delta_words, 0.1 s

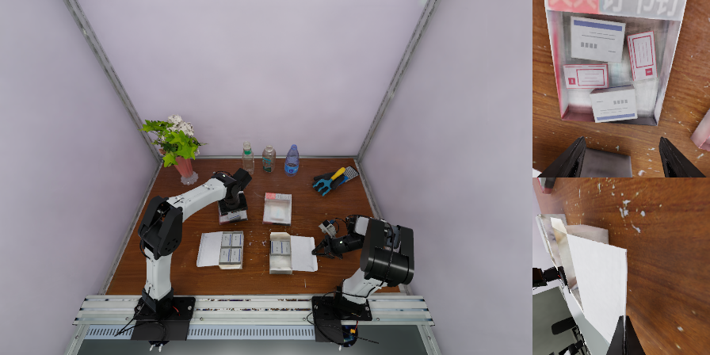R 194 838 307, -77 64 -1, 64 76 -2, 1. L -139 805 481, -4 98 19, 96 -2 27, 64. Camera 889, 0 77 64, 100 0 0

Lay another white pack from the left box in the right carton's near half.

R right 0 tipaway 0 close 1 L left 8 down 13 away 4 ccw 4 open 1
